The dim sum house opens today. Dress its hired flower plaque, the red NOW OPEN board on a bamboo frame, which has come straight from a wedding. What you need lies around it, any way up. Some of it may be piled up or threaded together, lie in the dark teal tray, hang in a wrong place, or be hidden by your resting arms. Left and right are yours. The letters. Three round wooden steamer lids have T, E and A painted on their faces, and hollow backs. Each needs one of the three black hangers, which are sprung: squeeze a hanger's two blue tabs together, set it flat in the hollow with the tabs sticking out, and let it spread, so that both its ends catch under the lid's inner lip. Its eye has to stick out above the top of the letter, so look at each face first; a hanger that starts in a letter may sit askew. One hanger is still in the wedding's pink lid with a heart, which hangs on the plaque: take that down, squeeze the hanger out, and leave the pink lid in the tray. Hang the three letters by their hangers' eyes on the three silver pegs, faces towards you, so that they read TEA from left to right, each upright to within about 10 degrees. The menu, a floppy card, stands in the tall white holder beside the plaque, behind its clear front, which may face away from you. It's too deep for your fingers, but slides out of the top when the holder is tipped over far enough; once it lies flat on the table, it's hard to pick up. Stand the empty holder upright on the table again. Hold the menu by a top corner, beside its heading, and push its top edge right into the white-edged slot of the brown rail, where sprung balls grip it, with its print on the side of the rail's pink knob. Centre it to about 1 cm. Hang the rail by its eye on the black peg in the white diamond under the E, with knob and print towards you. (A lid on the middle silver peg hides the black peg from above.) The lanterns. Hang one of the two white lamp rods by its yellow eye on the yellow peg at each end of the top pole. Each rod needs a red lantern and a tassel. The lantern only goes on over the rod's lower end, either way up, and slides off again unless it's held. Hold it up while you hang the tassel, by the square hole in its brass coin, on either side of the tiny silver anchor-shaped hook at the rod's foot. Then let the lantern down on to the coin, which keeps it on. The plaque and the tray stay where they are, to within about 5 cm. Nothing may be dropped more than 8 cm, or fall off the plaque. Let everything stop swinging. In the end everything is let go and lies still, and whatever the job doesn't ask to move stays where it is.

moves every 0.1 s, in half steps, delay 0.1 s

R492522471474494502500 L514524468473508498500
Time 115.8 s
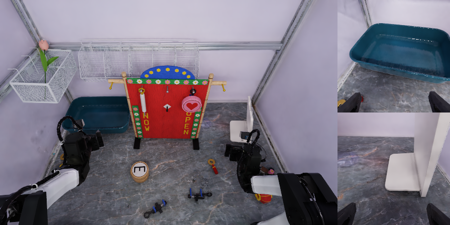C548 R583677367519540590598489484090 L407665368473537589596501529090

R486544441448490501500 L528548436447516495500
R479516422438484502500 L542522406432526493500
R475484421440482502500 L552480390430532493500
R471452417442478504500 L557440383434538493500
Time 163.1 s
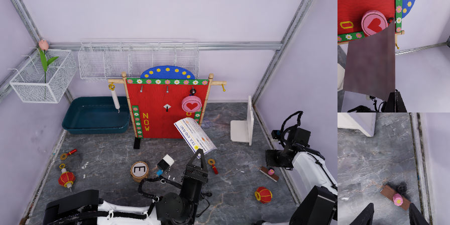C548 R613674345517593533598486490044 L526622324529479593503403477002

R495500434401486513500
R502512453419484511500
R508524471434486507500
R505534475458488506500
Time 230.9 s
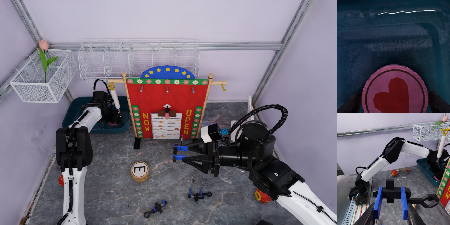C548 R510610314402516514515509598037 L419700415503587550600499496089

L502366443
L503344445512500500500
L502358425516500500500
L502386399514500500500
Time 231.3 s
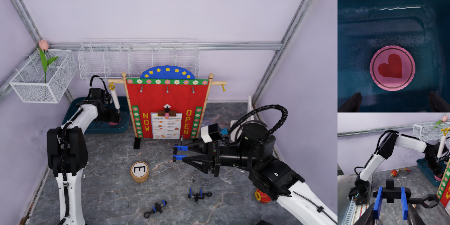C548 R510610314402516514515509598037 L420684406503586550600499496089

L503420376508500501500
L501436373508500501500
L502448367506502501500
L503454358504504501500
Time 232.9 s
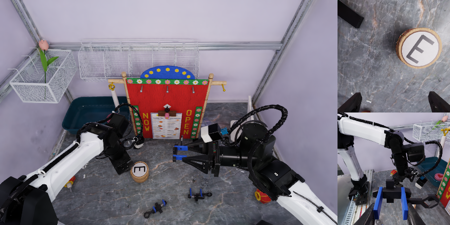C548 R510610314402516514515509598037 L454671338508599514554508416089

L570506480480580519500
L563514489488570514500
L533526488491546509500
L511532488495528505500
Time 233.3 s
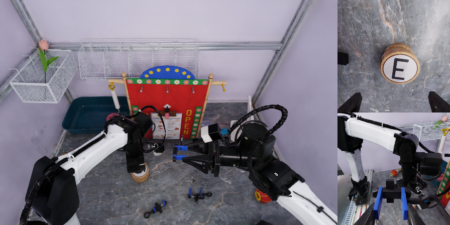C548 R510610314402516514515509598037 L469674339503600504514504401090

L496520486496514503500
L491512481494508503500
L491506481494506503500
L491504481494504503500
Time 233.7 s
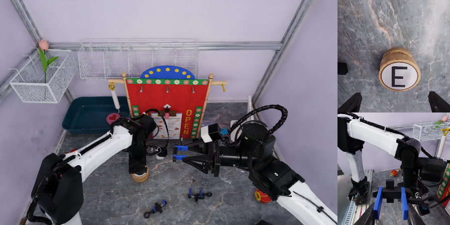C548 R510610314402516514515509598037 L469676339503600504510504401089

L491504481494504503500
L491504481494504503500
L491504481494504503500
L491504481494504503500
L494502483494504501500
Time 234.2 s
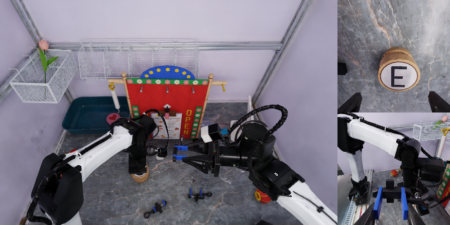C548 R510610314402516514515509598037 L469677338502600503509503400089

L494498487
L497496490
L499494494
L501494496
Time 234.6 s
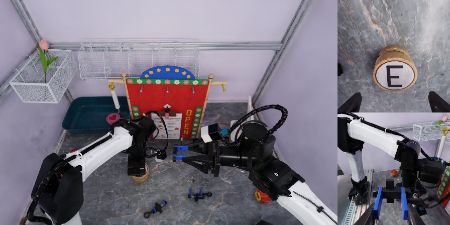C548 R510610314402516514515509598037 L468677337501600501507501400089

L502494498
L502494500
L502494500
L500494500
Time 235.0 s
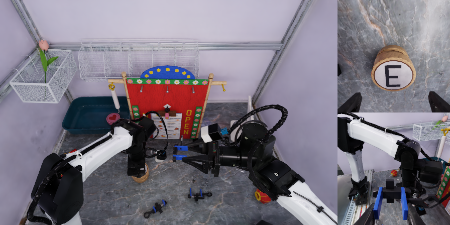C548 R510610314402516514515509598037 L468677336501600500507500400090

L500494502
hold
hold
hold
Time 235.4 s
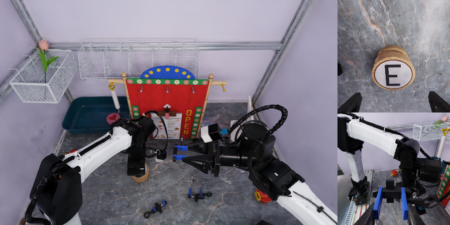C548 R510610314402516514515509598037 L469677336502600501507501400090

hold
L503516510504498499500
L506530515508498497500
L504544516508498497500
L504550514506498497500
L504546516506498497500
L504546514
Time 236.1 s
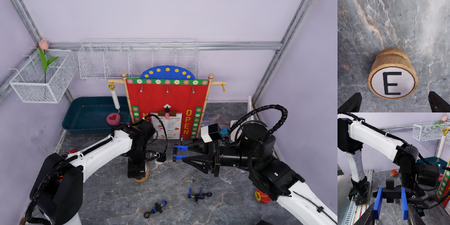C548 R510610314402516514515509598037 L468683336503600502507502400090

L503546510502498500500
L501546506
L501536504498500502500
L498530500
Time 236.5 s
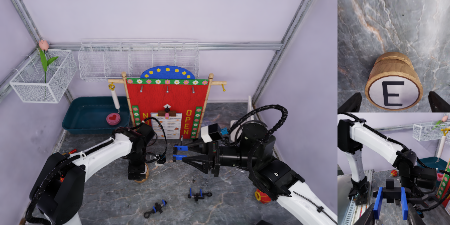C548 R510610314402516514515509598037 L468687336504600503508503400090

L498524502
L498524502
L498524502
L498522502
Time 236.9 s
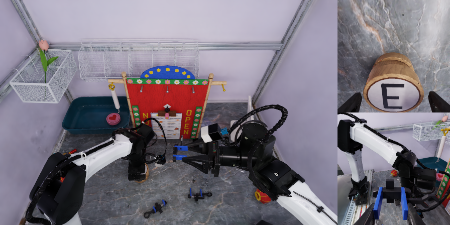C548 R510610314402516514515509598037 L468687336504600503508503400090

L498522502
L498520500
L498514500
L500506500
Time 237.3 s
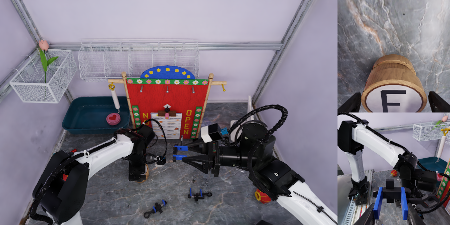C548 R510610314402516514515509598037 L468690336503600502508502400090

L500500502500500502475
L500500500500500502475
L500500500500500502486
L500500500500500500487
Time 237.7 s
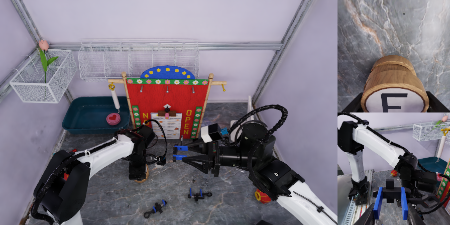C548 R510610314402516514515509598037 L468690336503600502508502400078

L500500500500498500487
L500500500500498502487
L495478493496500503490
L490458483493500505490
L492444489494500503490
L500436500500500500490
L505450505504500497490
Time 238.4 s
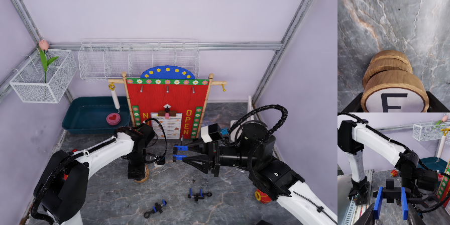C548 R510610314402516514515509598037 L467686335500600499508499400078

L505464507505498495490
L504474503505498495490
L504476503505500495490
L503476504505500495490
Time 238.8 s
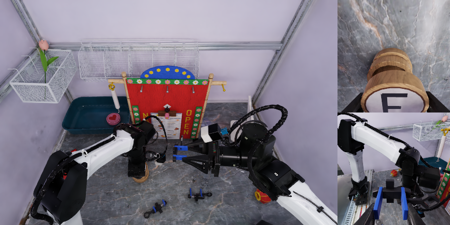C548 R510610314402516514515509598037 L467684336500600499508499400078

L503476504505500495490
L504476503505498495490
L504476503505498495490
L504476501505500495490
L504478503506500497490
L504484503
L502494502
hold
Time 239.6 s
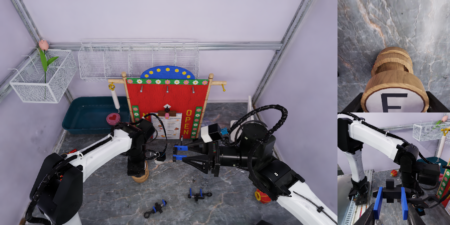C548 R510610314402516514515509598037 L468681337502600502508502400078

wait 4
L508488483488490489490
L516474466479482479490
L526442452471464462490
L532410451465446450490
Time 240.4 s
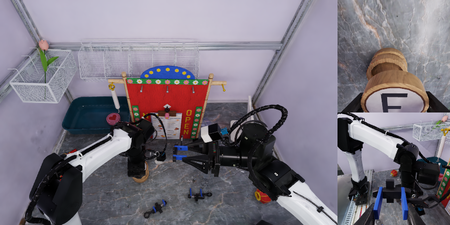C548 R510610314402516514515509598037 L469679333508600495514494401078

R497476510522514517490 L534386453462434443490
R493452521543528535490 L538376454457430439490
R491450509547534552490 L538378452451430438490
R493438493547532566490 L538378452445432439490
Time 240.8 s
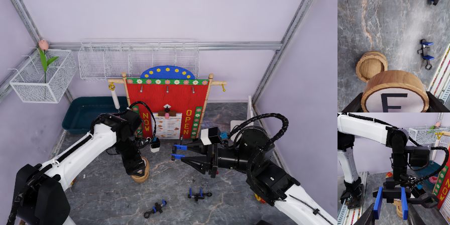C548 R509612315403507522522500598037 L472662328538592489542473413078

R500442484538526574490 L538374454441434437490
R507444481529520577490 L539368456439436436490
R502458486516516571490 L539362458437442434490
R493474491505510564490 L537358463437446434490
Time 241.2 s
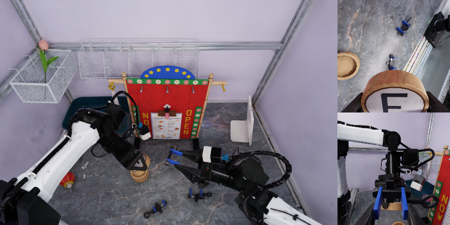C548 R505616311407479529530496595037 L475645322565574485555440442078

R470484500496506543490 L536358465435452434490
R451488509492504527490 L532360467435456436490
R452472504496502517490 L525378474442464443490
R454464502500498512490 L519394479447472451490
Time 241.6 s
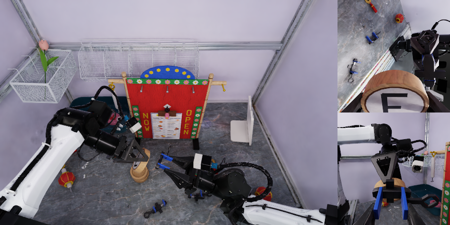C548 R497623311409473530530505595037 L479626316586550487546415476078

R476454501502500512490 L514424486457480463490
R490460501504500512490 L511450492466486474490
R498470500501502510490 L508474501478492485490
R498474502501502508490 L504490503487496490490
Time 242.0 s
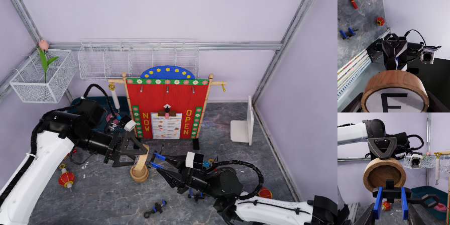C548 R494620311409471530530505595037 L480617313592538488537407495078

R498476500501500508490 L503496506493498491490
R498476500501500506490 L503496506497500492490
R498478500501500506490 L503496508499500492490
R498484500 L503496508499500492490
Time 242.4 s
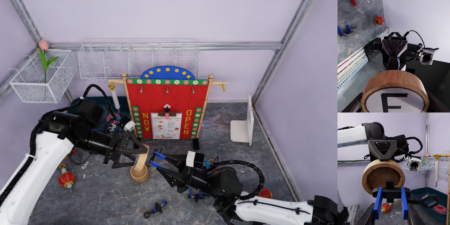C548 R494618311410469530530506595037 L480617313592537488538407498078

R500494500 L503496506499500492490
L503498506501500492490
L503498504
L503498504
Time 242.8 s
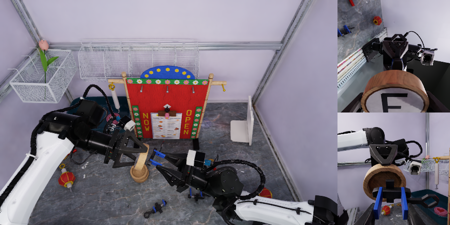C548 R494617311410468530530506595037 L481617313593535488535406499078

hold
hold
hold
hold
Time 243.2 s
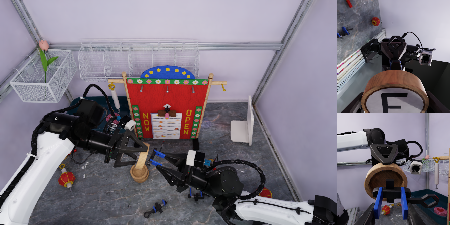C548 R494617311410468530530506595037 L481617314593533488533406498078

hold
R494498497504498501490
R489496493507496505490
R483496496504496503490
R482494498502498502490
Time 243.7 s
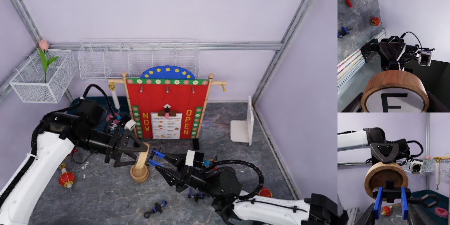C548 R492618311410467529529506596037 L481617314593533488533406498078

R485488496
R485488494
R485492492504500499490
R482492488504498499490
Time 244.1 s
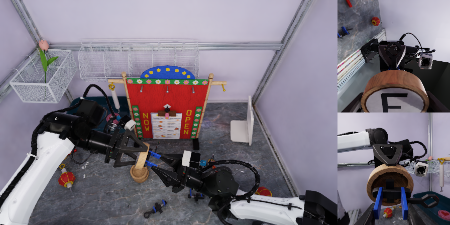C548 R490616310410466528527506596037 L481617314593533488533406498077

R484492488508492499490
R484494486510486497490
R487496490514480496490
R488496489516474496490
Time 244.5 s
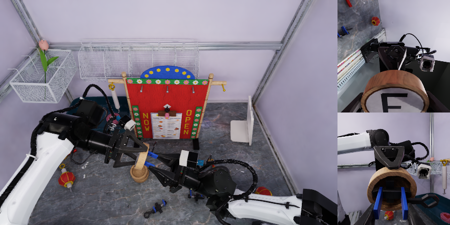C548 R488615310410465526526505597037 L481616313593533488533406498077

R491498491514474496490
R493498495510478497490
R496500499508482499490
R498500502504490499490
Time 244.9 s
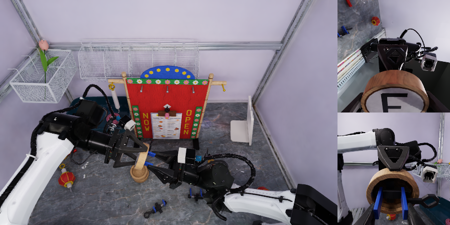C548 R487615311408465516517500599037 L481616313593533488533406498077

R501502504500496498490
hold
hold
hold
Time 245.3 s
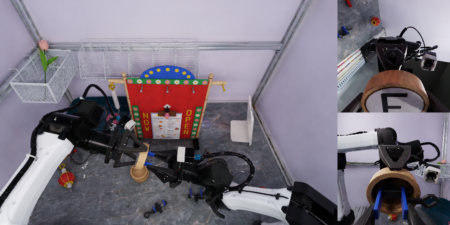C548 R486615311407465514515500599037 L481616314593533488533406498077

hold
hold
hold
hold
R502496500
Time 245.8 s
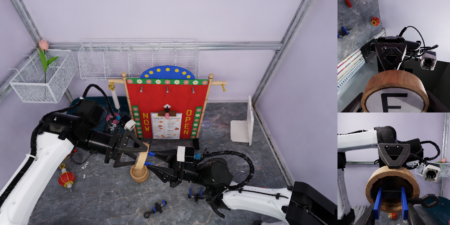C548 R487616311407467514515500599037 L481616314593533488533406498077

R502496500
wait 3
R500498502
R501496504500502502490
R501498504
hold
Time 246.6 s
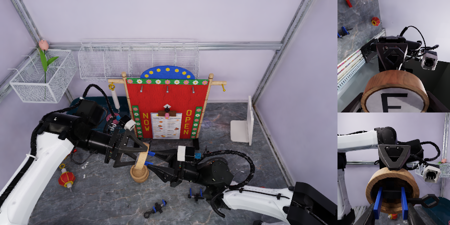C548 R487615311407466514515500599037 L481616314593534488534406498077

hold
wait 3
R496498503
R492498503502502500490
R492500503
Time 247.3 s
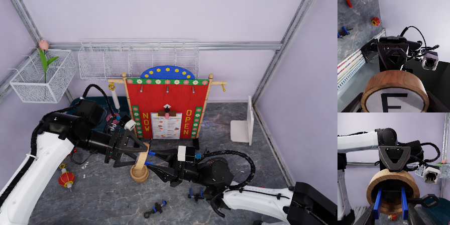C548 R487615311407465514515499599037 L481617314593534488534406498077

R494502503
R494506503
R494506503
R494506503500502498525
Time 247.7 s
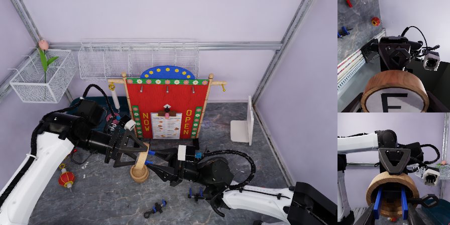C548 R487614311407465514515499599037 L481617314593534488534406498077

R495506505500502498525
R495508505500502498517
R496510503
R498510500
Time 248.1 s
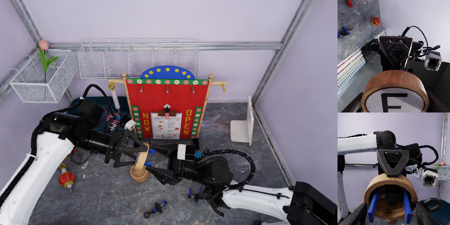C548 R486614312408465515516499599061 L481617314593534488534406498077

R498508500
R500506500
R500506500
R500506498
R500506498
R500506500
R500506500
R500504498
R500504498
R500504500
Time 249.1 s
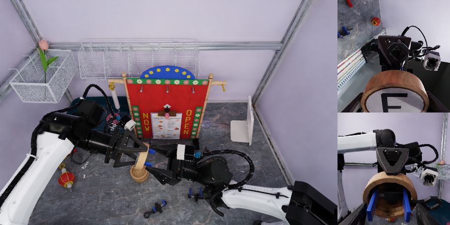C548 R486614312407465515516499599061 L481617314593534488534406498077

hold
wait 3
R522504487504496501500
R543504476509494505500
R573522470509492505500 L498514516515500518490
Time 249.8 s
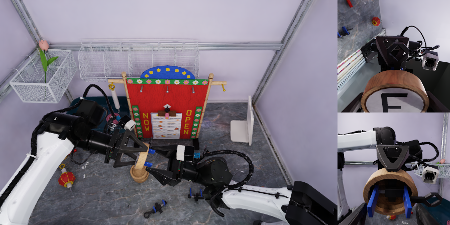C548 R487619311406468514515500599061 L481617314593534488534406498077

R595522471509494507500 L496528533529498534490
R595558487487500494500 L498526559555496551490
R583594499465502479500 L500518577577494560490
R559604506443508465500 L506502592593490560490
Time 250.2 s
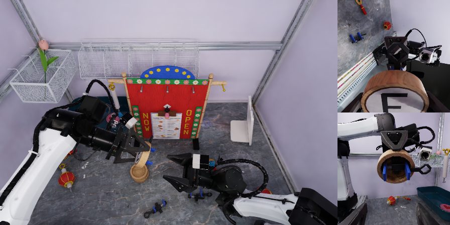C548 R502630311405475519519504598061 L481620319585552495551416483077

R538608513427512455500 L508492604601484557490
R529592508425512454500 L507482610604476553490
R530594510423516452500 L505466614609470546490
R534594512420520448500 L505444614614462535490
